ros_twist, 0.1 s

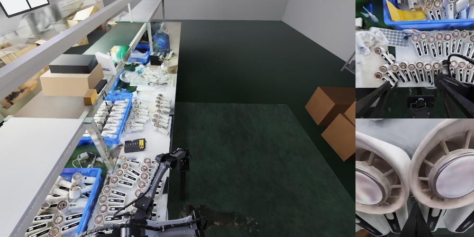R 214 146 24, 10 -2 -99, 2 -100 2, 0. L 273 335 312, 45 -1 -89, 0 -100 1, 93. Camera 18 457 1137, 3 -73 -68, -100 -4 0

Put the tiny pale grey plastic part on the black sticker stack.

right_twist: {linear: {x: -0.003, y: -0.006, z: -0.011}, angular: {x: -0.01, y: 0.03, z: -0.01}}
right_gripper: {position: 0.019}
left_twist: {linear: {x: 0.000, y: 0.000, z: 0.000}, angular: {x: 0.00, y: 0.00, z: 0.00}}
left_gripper: {position: 0.093}
